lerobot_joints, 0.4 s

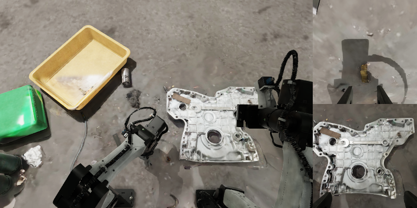R joints -13 77 98 -85 -7 -11, 273 -268 306, 45 2 -89, 0 -100 -2, 94. L joints -37 89 52 -53 0 -96, 197 79 44, 0 -1 -100, 85 -53 1, 32. Camera 63 36 885, 38 0 -92, 1 -100 0
{"right_j1.pos": -12.7, "right_j2.pos": 77.1, "right_j3.pos": 97.9, "right_j4.pos": -84.7, "right_j5.pos": -7.0, "right_j6.pos": -10.8, "right_grip.pos": 100, "left_j1.pos": -37.4, "left_j2.pos": 88.6, "left_j3.pos": 51.7, "left_j4.pos": -52.6, "left_j5.pos": 0.2, "left_j6.pos": -95.6, "left_grip.pos": 34}

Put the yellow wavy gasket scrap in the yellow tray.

{"right_j1.pos": -12.7, "right_j2.pos": 77.1, "right_j3.pos": 97.9, "right_j4.pos": -84.7, "right_j5.pos": -7.0, "right_j6.pos": -10.8, "right_grip.pos": 100, "left_j1.pos": -37.8, "left_j2.pos": 88.1, "left_j3.pos": 51.8, "left_j4.pos": -54.3, "left_j5.pos": -0.2, "left_j6.pos": -96.6, "left_grip.pos": 34}
